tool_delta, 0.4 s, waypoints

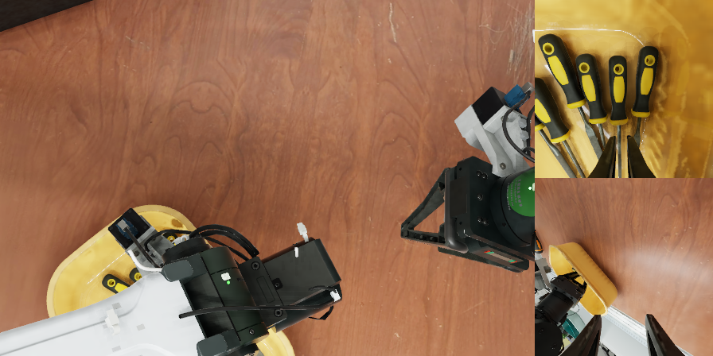R 143 623 131, -56 82 -5, 82 55 -16, 42. L -70 725 84, -16 97 19, 72 -2 69, 11. Camera 756, 0 96 28, 100 0 0

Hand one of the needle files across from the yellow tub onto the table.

R500500500500500500499 L498493518508503502499
